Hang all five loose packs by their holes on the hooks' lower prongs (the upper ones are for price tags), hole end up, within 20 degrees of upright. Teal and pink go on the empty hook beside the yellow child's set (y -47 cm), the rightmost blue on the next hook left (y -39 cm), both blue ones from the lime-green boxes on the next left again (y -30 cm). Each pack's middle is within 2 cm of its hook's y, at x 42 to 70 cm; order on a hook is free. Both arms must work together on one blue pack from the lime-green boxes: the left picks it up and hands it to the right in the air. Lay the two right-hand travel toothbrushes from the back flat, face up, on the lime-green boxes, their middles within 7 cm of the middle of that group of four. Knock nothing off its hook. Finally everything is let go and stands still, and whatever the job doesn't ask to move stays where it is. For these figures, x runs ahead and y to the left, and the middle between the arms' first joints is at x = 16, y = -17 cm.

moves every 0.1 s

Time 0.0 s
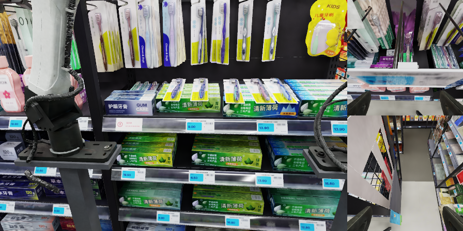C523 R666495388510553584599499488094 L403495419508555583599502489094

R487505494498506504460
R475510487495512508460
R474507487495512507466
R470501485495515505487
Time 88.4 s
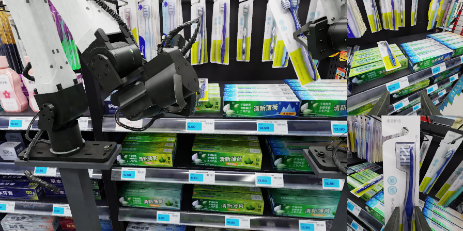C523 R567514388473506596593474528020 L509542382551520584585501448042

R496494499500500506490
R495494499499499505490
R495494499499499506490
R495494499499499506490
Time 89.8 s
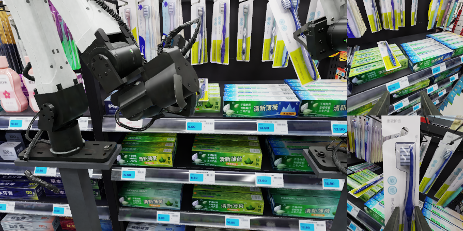C523 R567514388473505596593473527020 L509542382551520584585501448042

R495487496500497509490
R496481498498495507490
R499475501496494505490
R499471504494494504490
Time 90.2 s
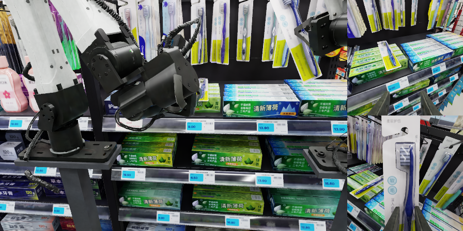C523 R568511388473505596592472527020 L509542382551520584585501448042

R495472504493492503490
R486479502494492504490
R478483500495492504490
R473486499495492505490
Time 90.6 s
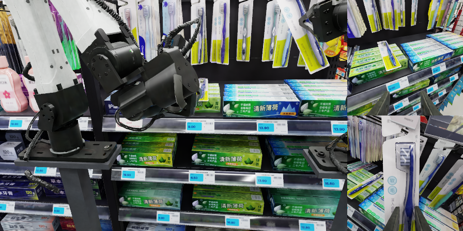C523 R569507390476511596591470527020 L509542382551520584585501448042

R477486499496494507490
R484484499497495510490
R487484499498496513490
R489484499498496513490
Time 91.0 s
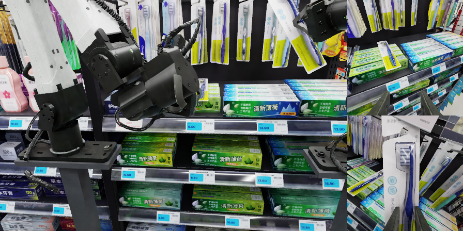C523 R567507391475514596590467528020 L509542382551520584585501448042

R489485499498496513490
R489485498498496512490
R489485498498496512490
R489485498498496512490
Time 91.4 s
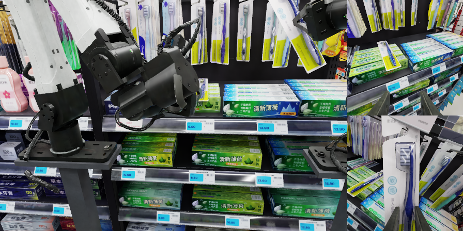C523 R567507391475514596590467528020 L509542382551520584585501448042

R490486498498496512490
R490486498498496511490
R490486498499496511490
R490487498499496511490
R490487498499496511490
R490487498499496511490
R490487498499496511490
R490487498499496511490
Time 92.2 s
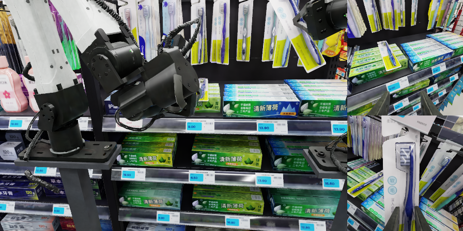C523 R567507391475514596591468528020 L509542382551520584585501448042

R490487498499496511490
R490488499499496510490
R492490499499497508490
R494494499499498505490
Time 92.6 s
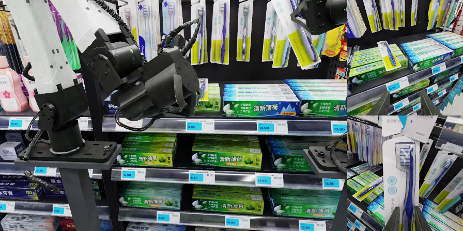C523 R565504390472512595592474530020 L509542382551520584585501448042

R496496499499498503490
R497497500499499503490
R497497500499499503490
R498497500
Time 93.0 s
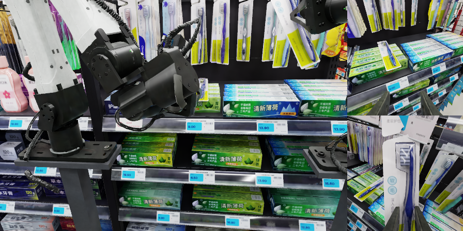C523 R565504390471513595592475531020 L509542382551520584585501448042

R498497500
R498497500
R498497500
R498497500
R499498500
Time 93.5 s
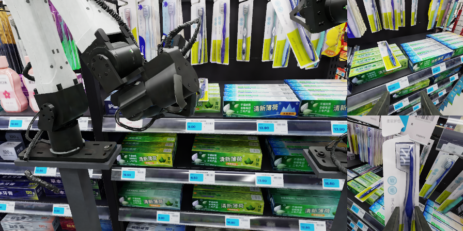C523 R565504390471513595592476531020 L509542382551520584585501448042

hold
hold
R499498500
R499498500
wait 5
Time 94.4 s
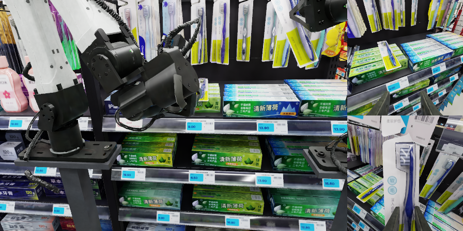C523 R564503390470512595592477532020 L509542382551520584585501448042

hold
hold
R500502502499501499490
R499502504499503499490
R498503505498503499490
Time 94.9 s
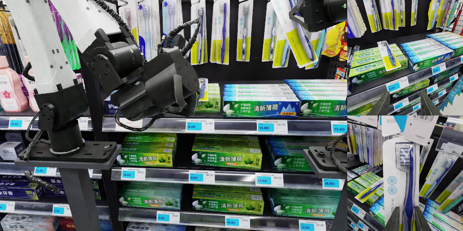C523 R564504391473514595593477530020 L509542382551520584585501448042

R496503504498503500490
R497503505497503500490
R498502506497503501490
R500501508497504501490
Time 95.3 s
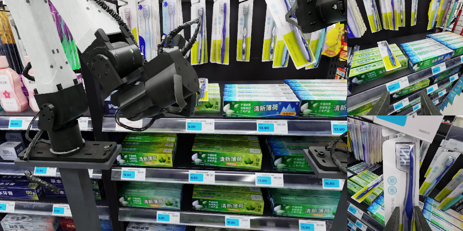C523 R564505393477517596593476526020 L509542382551520584585501448042

R499501507497504501490
R498500504
R498499502
hold
